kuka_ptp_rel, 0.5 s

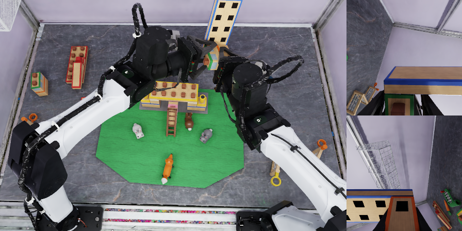R joints 27 79 55 9 14 105, 417 -135 271, 95 21 -24, -27 15 -95, 31. L joints -39 108 91 -1 21 -92, 415 -101 280, 48 -83 -28, 28 -16 95, 51. Camera -1 -28 863, 38 3 -93, 3 -100 -2

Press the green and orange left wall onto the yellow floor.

R: PTP_REL {A1 -0.07, A2 0.14, A3 -0.07, A4 -0.09, A5 -0.17, A6 0.02}
R: GRIP(0.0)
L: PTP_REL {A1 -0.03, A2 0.05, A3 0.16, A4 -0.17, A5 0.01, A6 -0.12}
L: GRIP(0.0)
